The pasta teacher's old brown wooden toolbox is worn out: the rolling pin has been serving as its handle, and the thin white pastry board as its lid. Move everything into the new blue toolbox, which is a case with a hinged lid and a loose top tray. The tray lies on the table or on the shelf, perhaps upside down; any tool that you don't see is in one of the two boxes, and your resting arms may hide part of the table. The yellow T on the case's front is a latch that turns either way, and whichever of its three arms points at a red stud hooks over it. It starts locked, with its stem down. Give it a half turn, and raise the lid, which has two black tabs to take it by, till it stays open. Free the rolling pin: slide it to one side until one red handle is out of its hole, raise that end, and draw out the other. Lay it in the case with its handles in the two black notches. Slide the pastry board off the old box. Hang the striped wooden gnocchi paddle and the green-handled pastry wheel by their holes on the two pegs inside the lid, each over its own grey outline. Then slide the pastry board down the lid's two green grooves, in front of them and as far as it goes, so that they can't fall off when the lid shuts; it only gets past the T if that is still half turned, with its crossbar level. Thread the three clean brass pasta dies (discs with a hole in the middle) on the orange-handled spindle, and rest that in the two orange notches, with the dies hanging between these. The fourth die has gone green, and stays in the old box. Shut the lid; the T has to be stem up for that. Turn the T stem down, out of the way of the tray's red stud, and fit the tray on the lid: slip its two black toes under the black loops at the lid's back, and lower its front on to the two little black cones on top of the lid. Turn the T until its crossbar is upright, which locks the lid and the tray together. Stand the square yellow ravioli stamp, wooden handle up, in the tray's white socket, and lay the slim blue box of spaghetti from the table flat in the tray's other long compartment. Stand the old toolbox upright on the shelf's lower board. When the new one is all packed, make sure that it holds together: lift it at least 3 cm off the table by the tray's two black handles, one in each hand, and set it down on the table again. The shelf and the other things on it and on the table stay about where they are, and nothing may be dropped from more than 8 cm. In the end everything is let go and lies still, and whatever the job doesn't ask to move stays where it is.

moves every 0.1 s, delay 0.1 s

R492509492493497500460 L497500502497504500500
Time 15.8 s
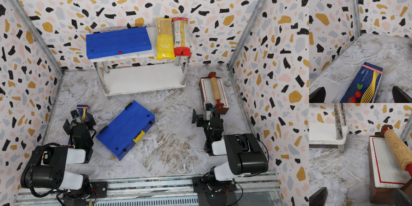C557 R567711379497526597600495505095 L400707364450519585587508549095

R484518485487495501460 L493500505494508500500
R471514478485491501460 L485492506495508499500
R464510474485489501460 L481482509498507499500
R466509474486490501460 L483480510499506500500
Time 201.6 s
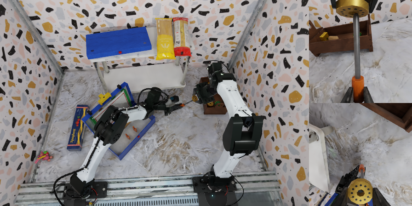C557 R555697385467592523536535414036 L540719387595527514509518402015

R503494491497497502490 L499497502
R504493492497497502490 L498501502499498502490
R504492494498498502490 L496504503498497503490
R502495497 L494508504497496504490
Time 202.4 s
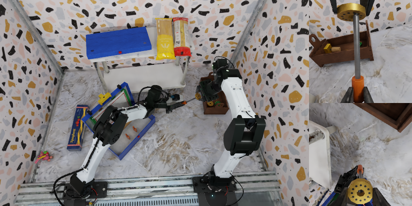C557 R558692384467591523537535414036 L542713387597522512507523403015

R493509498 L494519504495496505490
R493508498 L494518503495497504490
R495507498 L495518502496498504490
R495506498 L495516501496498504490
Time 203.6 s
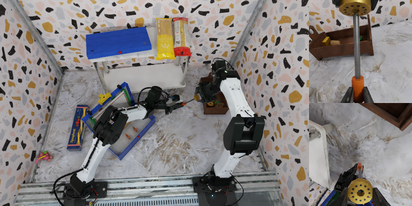C557 R556694384465591521538534414036 L541716387595526515510520402015

L500504500
L500504500
L500504500
L500504500
L500504500
L500503500
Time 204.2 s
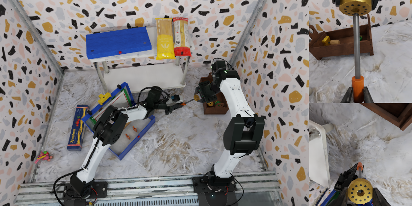C557 R556694384465591521538534414036 L541717387595526515510519402015

hold
hold
hold
hold
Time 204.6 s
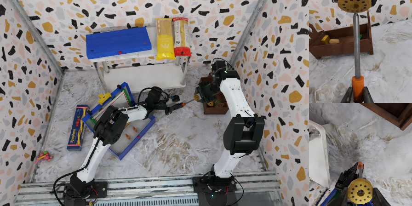C557 R556694384465591521538534414036 L541717387595526515510519402015

hold
hold
R499501499499499500490
R497503499498498500490
R497503499
R498503499
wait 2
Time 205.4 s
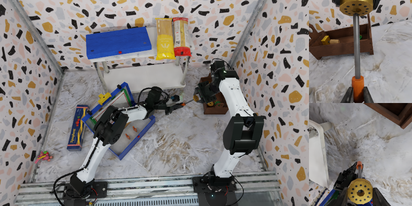C557 R555695383464591520538533414036 L541717387595526515510519402015

hold
R498503502500500500490
R496505505
R494508506
R494510506
R493512505
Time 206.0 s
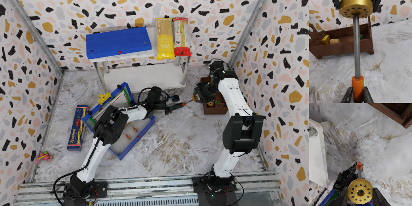C557 R554696384464591519539534414036 L541717387595526515510519402015

R492513503 L501499498
R492514503
R492513503
R493513503
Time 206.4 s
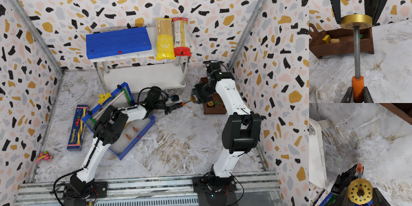C557 R552699385464591519540534415036 L540717387595526515510519402015

R493513503
R493513503
R494512503
R495510502 L501498500
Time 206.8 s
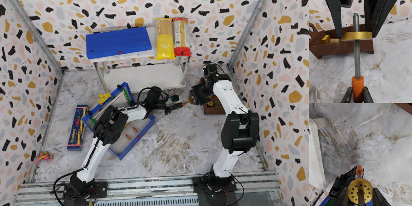C557 R550703385464591519540534415036 L540718387595526514510519402015

R495509502
R495510501
R495510500498502500490
R497508500
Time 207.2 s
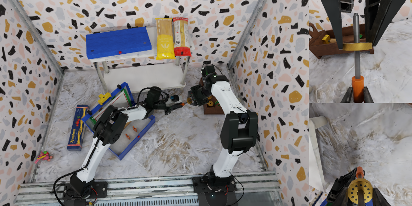C557 R549705385464591520540534415036 L540718387595526515510519402015

R498506499
R499504499 L501498500
R500503499
R500503499
R500503499
R500503499
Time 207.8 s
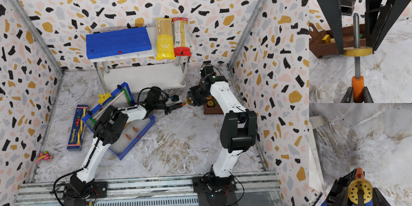C557 R548706385464591519540533414036 L540718387595526515510519402015

R500503499
R500502499
hold
hold
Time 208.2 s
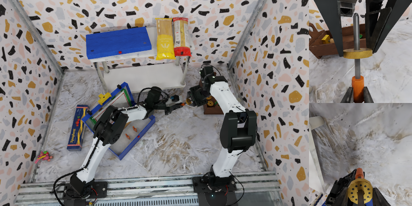C557 R548706385464592519538533414036 L541718387595527515510519402015

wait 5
R504494494499500500514
R507488489497500499512
R510480487497500499511
R512471487498499500500
